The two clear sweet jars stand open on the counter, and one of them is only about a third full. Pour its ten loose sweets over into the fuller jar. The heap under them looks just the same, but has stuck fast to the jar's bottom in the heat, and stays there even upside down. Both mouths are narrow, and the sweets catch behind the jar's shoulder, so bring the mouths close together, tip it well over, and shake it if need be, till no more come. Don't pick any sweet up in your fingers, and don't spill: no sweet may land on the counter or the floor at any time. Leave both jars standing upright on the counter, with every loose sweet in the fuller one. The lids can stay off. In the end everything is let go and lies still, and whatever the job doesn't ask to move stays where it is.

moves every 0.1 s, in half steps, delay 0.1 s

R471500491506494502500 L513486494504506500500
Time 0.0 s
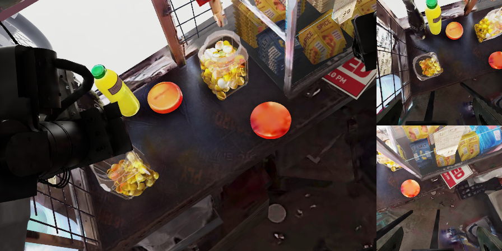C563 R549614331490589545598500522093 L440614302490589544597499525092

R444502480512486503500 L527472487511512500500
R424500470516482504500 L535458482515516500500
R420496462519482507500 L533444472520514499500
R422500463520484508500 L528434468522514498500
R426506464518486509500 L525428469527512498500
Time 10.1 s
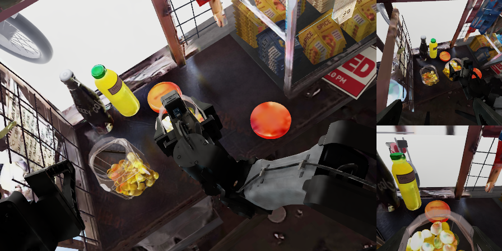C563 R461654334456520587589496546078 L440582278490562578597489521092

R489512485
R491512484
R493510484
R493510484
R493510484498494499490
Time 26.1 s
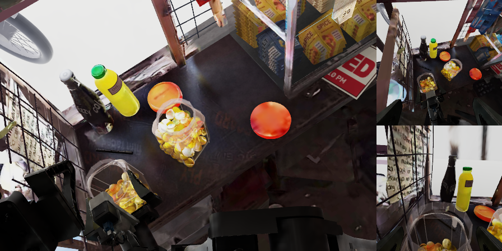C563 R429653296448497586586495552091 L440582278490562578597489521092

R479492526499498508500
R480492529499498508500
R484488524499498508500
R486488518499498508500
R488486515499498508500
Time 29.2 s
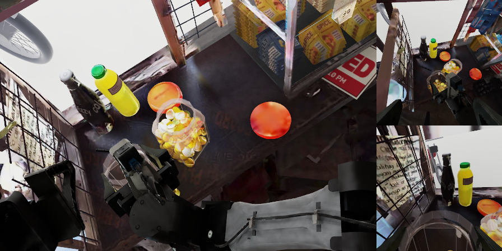C563 R441641304432522570573521565081 L440582278490562578597489521092

R539446500447484535490
R537446500447484535490
R535450499447484535490
R532454500445484534490
R528458500446484532490
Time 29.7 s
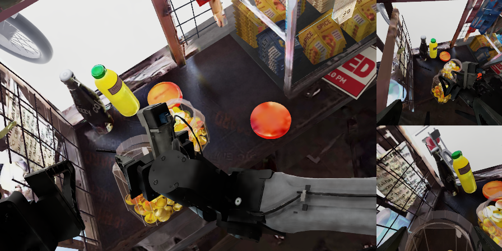C563 R450637308425535556566550557081 L440582278490562578597489521092

R526458500446484532490
R520454499448484533490
R518450498448484533490
R513448501450484534490
R507442503449484536490
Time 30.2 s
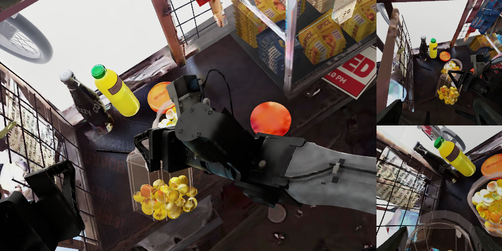C563 R457640313420545540559572536081 L440582278490562578597489521092

R503438503453486537490
R497442501459486533490
R495452496466486527490
R491460496470488522490
R491470496473488519490
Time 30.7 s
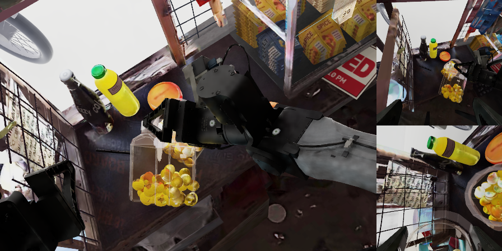C563 R459637317414543527548586518081 L440582278490562578597489521092

R492474499476490516490
R491474501478492517490
R490470503480492518490
R491466501485494516490
R491462496492494514490
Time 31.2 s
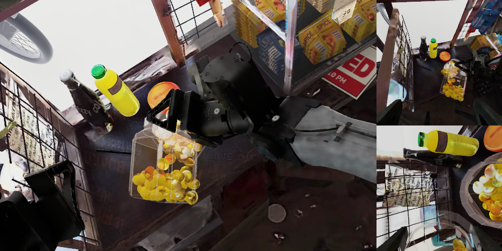C563 R459640319411543518544590504081 L440582278490562578597489521092

R490458494499494513490
R489458496502494512490
R491460496502496512490
R490460498502496512490
R493468497501498509490
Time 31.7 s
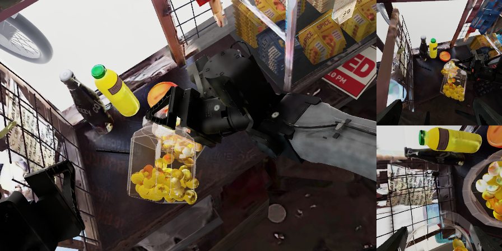C563 R459638318410541516542591503081 L440582278490562578597489521092

R496476499501498507490
R499484497
R501490498
R503492499
R503492499
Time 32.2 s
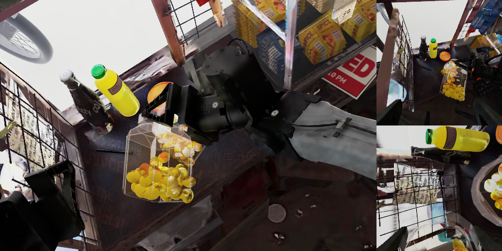C563 R458635318409538515539592503081 L440582278490562578597489521092

R503492499
R503494499
R502494501
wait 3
R502508505485498500490
R506512513469496503490
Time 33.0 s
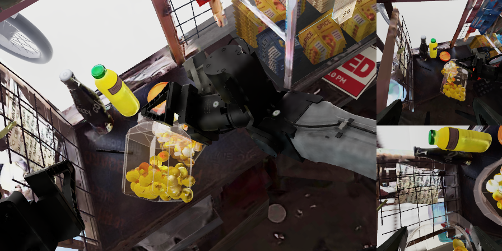C563 R458634318408537515538592503081 L440582278490562578597489521092

R504516517458494503490
R501526513454492501490
R498536506455490499490
R497538501457490500490
R496534500461490500490
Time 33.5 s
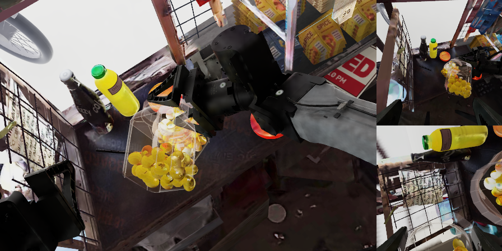C563 R460634323407536506534593484081 L440582278490562578597489521092

R496532500461492500490
R496532500464492499490
R496530500462492498490
R495530502462490498490
R495528502462490498490
